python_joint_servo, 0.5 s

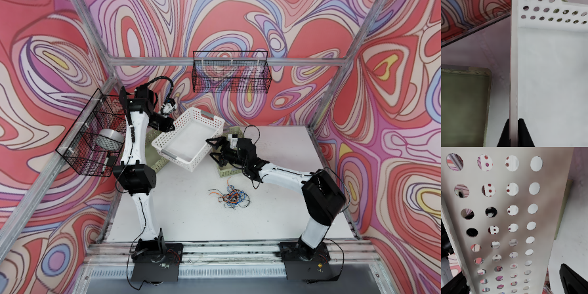R joints 41 102 66 27 -18 86, 374 88 244, 50 85 -15, -7 -13 -99, 90. L joints 4 124 144 -85 23 27, 475 271 270, 41 -36 -84, -50 -86 12, 6. Camera -130 50 879, 63 -1 -78, -1 -100 0
right.servo_j([0.722, 1.788, 1.160, 0.465, -0.319, 1.509])
right.gripper.move(0.090)
left.servo_j([0.078, 2.158, 2.507, -1.487, 0.405, 0.474])
left.gripper.move(0.006)

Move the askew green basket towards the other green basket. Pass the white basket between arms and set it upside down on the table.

right.servo_j([0.730, 1.886, 1.186, 0.622, -0.312, 1.532])
left.servo_j([0.073, 2.161, 2.512, -1.491, 0.408, 0.470])
left.gripper.move(0.000)
